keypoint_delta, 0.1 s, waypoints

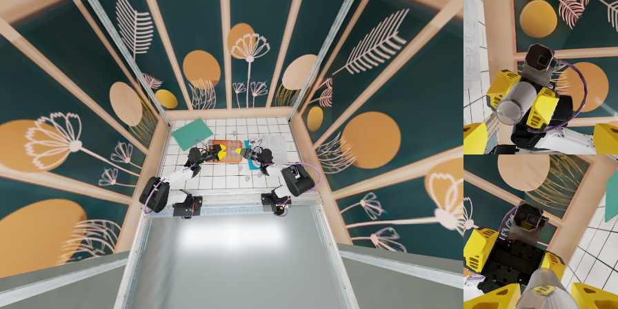R 27 723 437, -94 -11 32, 6 88 47, 31. L -61 701 425, 93 -1 37, 1 -100 -6, 68. Camera 946, -2 87 49, 100 2 0

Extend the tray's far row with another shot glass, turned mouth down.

R494493495511486514504463504 L521502500492484506496492517
